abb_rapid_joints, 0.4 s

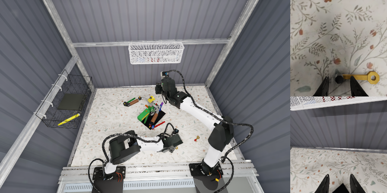R joints 36 104 96 -15 20 18, 479 -36 303, 90 21 -38, 17 -97 -14, 33. L joints -73 112 67 -19 -15 -29, 170 -100 17, 38 -32 -87, -65 -76 0, 35. Camera -118 74 898, 64 -1 -77, -3 -100 -1
T_ROB_R: MoveAbsJ [35.6,104.4,95.5,-15.4,20.4,17.5], vmax, fine, tool0;
T_ROB_R: g_MoveTo 33.5;
T_ROB_L: MoveAbsJ [-73.0,112.3,67.1,-19.3,-15.3,-29.0], vmax, fine, tool0;
T_ROB_L: g_MoveTo 35.2;

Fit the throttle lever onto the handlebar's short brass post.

T_ROB_R: g_MoveTo 33.6;
T_ROB_L: MoveAbsJ [-72.7,112.9,68.1,-20.4,-15.4,-28.8], vmax, fine, tool0;
T_ROB_L: g_MoveTo 30.9;
